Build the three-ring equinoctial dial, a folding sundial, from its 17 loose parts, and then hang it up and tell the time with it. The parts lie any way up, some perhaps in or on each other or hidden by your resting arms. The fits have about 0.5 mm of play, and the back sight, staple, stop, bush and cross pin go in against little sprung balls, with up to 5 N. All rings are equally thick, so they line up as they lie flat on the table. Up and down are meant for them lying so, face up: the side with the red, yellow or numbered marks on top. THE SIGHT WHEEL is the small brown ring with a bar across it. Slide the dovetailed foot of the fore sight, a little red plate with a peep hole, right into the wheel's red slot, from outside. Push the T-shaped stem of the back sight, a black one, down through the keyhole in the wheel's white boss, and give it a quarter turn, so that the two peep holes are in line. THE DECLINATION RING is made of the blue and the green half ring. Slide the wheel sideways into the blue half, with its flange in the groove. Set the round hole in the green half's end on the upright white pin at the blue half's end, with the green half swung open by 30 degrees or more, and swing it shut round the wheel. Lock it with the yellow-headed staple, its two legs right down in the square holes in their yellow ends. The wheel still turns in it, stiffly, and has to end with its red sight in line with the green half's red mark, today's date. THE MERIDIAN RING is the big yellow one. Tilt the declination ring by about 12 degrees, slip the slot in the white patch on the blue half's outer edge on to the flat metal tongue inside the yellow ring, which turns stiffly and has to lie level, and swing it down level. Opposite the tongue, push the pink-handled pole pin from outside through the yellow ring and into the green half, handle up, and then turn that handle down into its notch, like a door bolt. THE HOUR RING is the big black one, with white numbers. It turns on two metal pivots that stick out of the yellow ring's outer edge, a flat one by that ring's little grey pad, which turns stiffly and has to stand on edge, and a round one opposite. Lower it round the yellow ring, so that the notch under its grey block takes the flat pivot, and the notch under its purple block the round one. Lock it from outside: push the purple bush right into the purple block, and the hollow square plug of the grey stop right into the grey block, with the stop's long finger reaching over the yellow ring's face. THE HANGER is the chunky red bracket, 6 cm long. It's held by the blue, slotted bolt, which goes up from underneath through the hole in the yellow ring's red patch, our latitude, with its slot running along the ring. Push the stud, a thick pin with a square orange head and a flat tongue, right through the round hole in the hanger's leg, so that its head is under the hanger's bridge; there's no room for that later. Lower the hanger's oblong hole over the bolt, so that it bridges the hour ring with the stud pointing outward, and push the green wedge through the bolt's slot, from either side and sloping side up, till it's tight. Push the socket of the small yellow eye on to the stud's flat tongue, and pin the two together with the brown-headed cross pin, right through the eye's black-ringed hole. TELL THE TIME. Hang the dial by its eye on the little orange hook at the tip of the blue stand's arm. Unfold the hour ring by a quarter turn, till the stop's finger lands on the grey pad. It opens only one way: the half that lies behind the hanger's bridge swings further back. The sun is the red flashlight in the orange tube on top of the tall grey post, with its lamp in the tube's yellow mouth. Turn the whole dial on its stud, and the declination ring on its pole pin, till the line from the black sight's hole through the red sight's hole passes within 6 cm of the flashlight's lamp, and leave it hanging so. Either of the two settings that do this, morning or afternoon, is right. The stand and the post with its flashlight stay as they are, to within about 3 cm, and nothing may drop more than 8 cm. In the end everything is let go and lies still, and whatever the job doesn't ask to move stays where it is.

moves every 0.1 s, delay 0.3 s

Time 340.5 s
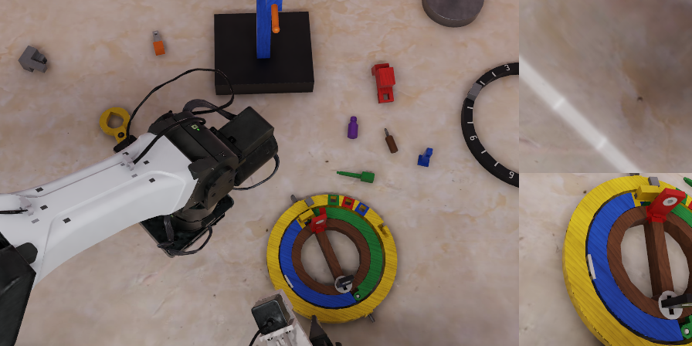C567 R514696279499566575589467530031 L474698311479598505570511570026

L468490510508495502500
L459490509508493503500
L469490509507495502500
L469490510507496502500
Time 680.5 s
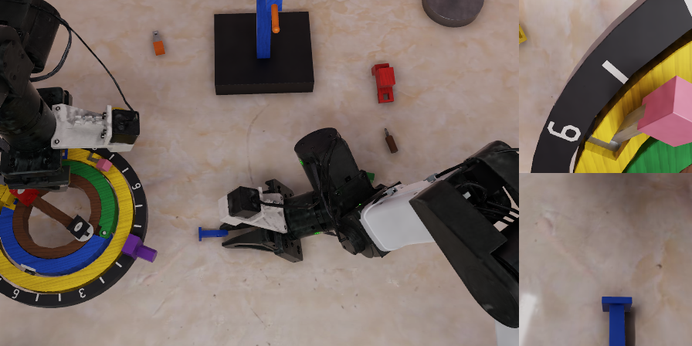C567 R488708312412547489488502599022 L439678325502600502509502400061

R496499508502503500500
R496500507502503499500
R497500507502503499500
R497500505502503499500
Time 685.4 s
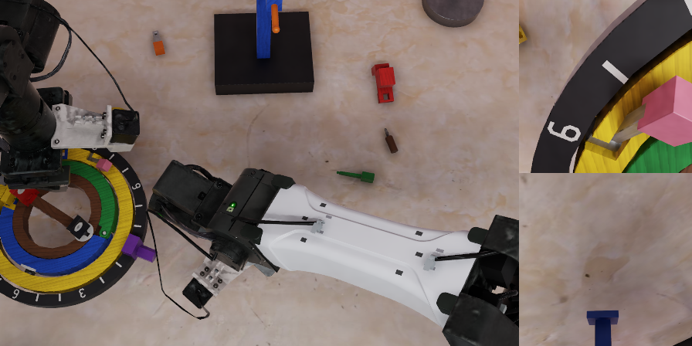C567 R501694313513591540423484562007 L439678325502600502509502400061

R507505502504493485494
R511506501502495488494
R512506501501497491494
R511508500500498492494
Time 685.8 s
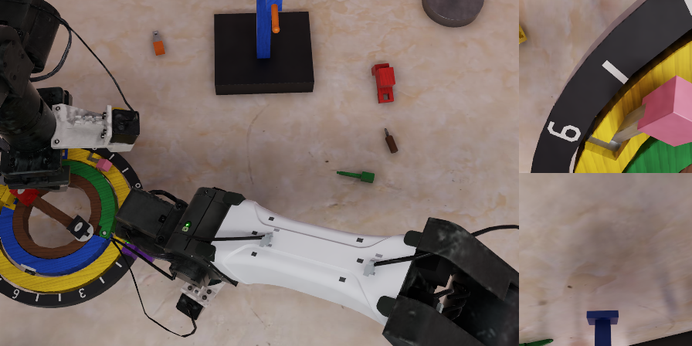C567 R497697313521585548415492552007 L439678325502600502509502400061

R511509499500498492494
R512511498500498492494
R512510498500498493494
R512509498500498493494
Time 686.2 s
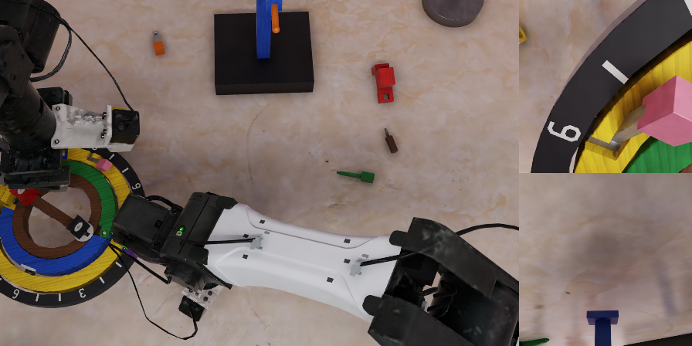C567 R497699314523584549414494551007 L439678325502600502509502400061

R512510498499498493494
R512511498499498493494
R512509497499498493494
R512507497499498493494
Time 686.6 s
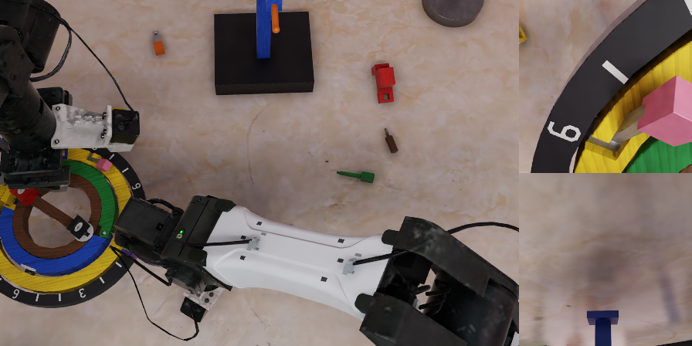C567 R497701314524584550414494551007 L439678325502600502509502400061

R512505497499498493494
R513505497499498492494
R513505497499498492494
R513504497499498492494
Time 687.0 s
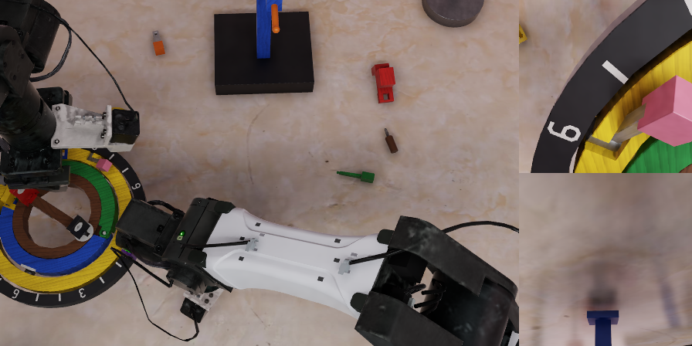C567 R497702314523584550414494550007 L439678325502600502509502400061

R513504497499498493494
R512504496499499493494
R511504496498499494494
R509503496498500495494
R508503496498500495494
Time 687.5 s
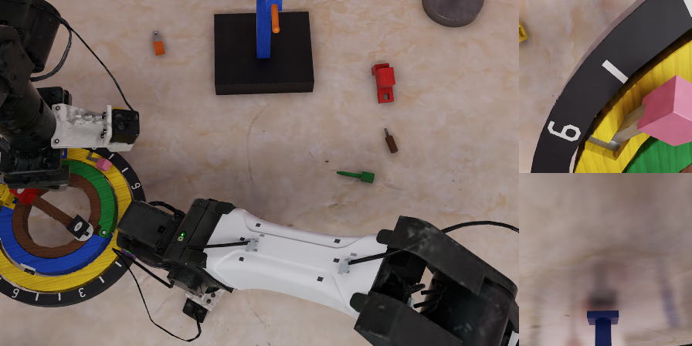C567 R497703314524583551413495549007 L439678326501600502509502400061

R508503496498500496494 L501499499
R507503497498500496494 L501499498
R506503497498500497494 L502499498
R505503497499500497494 L502499498
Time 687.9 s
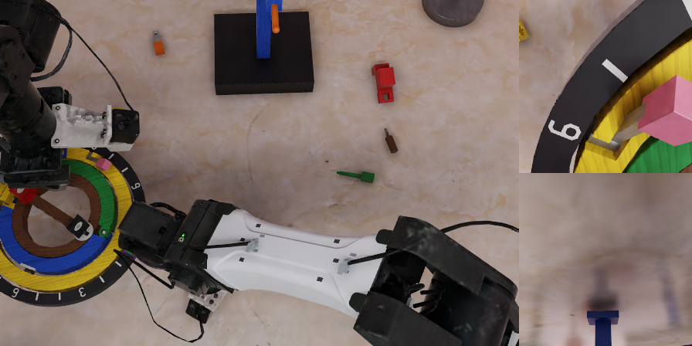C567 R498703314525582551413496549007 L438678326501600502509502400061

R503503498 L502500498
R502503499 L501499498
R501502499 L501499498
L501499498
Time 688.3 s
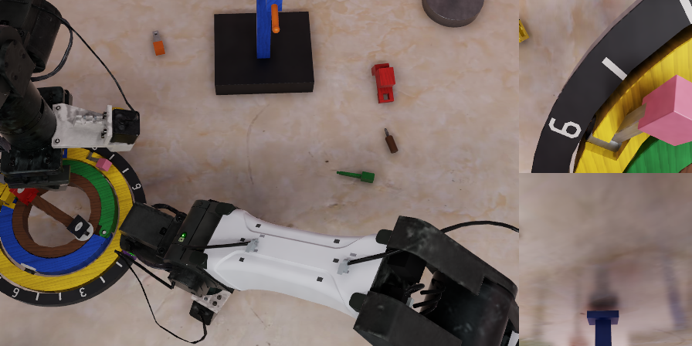C567 R499703313527582550413499549007 L439678326501600502508502400062

L501500498
L501500498
L501500498
L501500498
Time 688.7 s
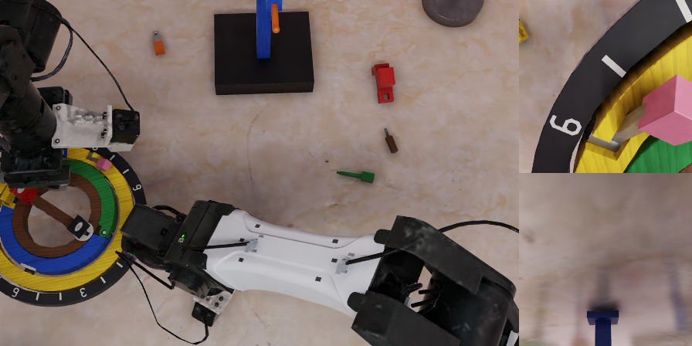C567 R500703313528582549413500549007 L439678326501600502508502400062

R500495490497500500494 L502500499
R501489479495500500494 L502500499
R501482468492500500494
R498476462491501503494
R495477475490506509494 L498500502
R493478490491512514494 L495500503502499503490
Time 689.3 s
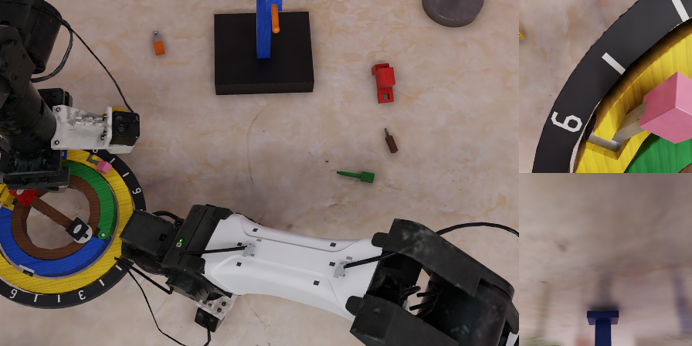C567 R502703310531582548412506548007 L439678325502600501508501400062

R493481502491517518494 L494500503502499503490
R492484508490521521494 L495500502502500503490
R492486509490523522494 L495500502501500503490
R491488509490523522494 L495500498
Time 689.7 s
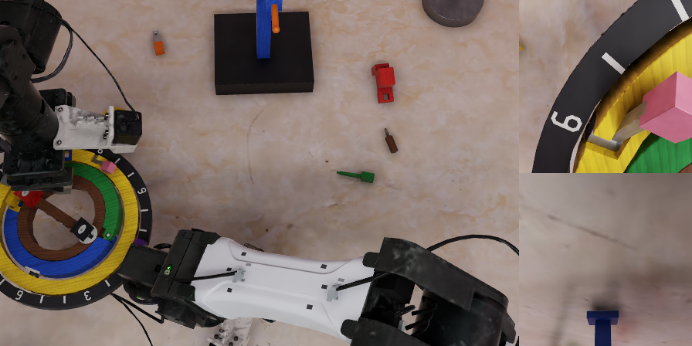C567 R506703300539583539414519547007 L440678325505600501508500400062

R489490508490523522494 L496501498
R487492506489523522494 L497501499
R486493506489524522494 L498501499
R486494505489524521494
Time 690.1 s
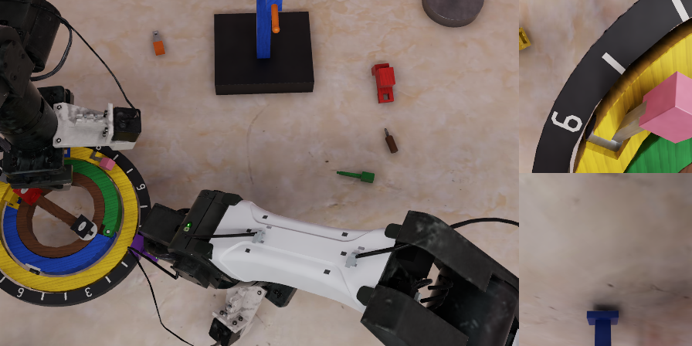C567 R512703302542588521425520563007 L440678326503600503509502400062

R486495505489524521494
R486496505489524521494
R486495505489524520494
R486495506489524520494
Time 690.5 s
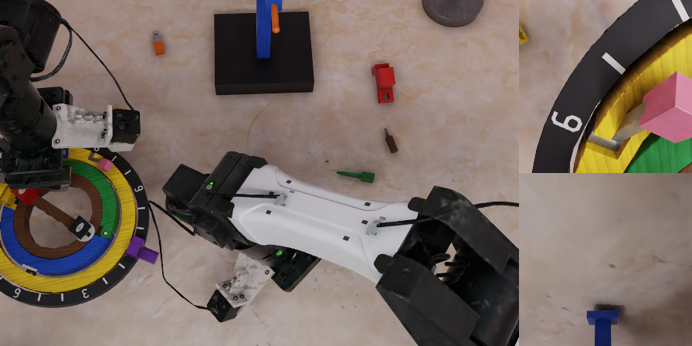C567 R515703302537593503438522576007 L439678326502600502509502400062

R485495507490524519494
R484494508491525519494
R484493509491524518494
R484492510491524518494
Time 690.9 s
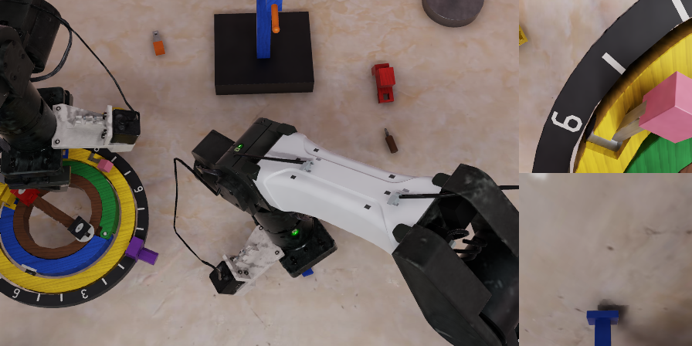C567 R518703303529595485454527585007 L439678325502600502508502400062

R485490512492524518494
R484488514493524518494
R484486515493524517494
R483484516493524517494
